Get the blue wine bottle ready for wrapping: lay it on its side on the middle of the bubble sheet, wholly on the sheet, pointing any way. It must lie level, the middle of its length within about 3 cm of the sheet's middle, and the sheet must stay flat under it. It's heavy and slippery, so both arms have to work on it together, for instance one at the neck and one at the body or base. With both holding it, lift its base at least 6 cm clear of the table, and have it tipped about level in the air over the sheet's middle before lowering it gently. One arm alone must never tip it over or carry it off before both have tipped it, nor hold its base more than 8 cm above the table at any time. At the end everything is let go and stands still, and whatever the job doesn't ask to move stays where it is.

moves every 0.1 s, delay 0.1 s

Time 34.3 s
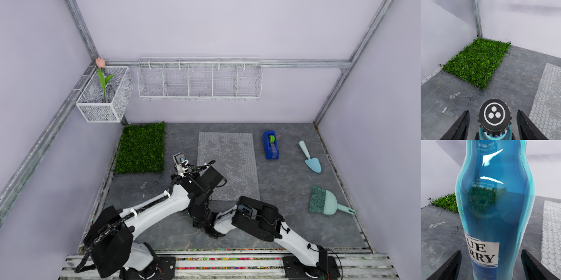C551 R470715357449506586586499551076 L470679356450539578585505552054

R500500502 L501501501500501496500
hold
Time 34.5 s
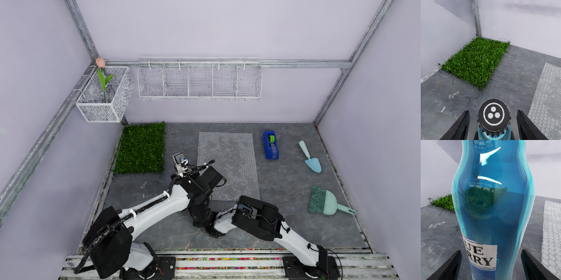C551 R470715357449506586586499551076 L470679357451539578585504552054

hold
hold
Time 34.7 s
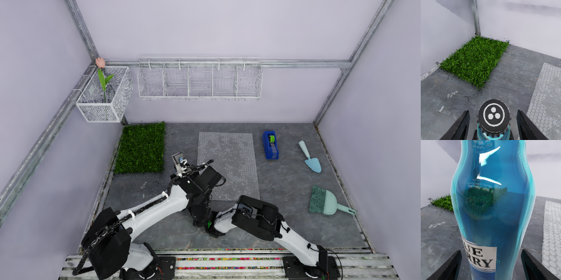C551 R470715357448506585586499552076 L470679357452540578586502551054

hold
hold
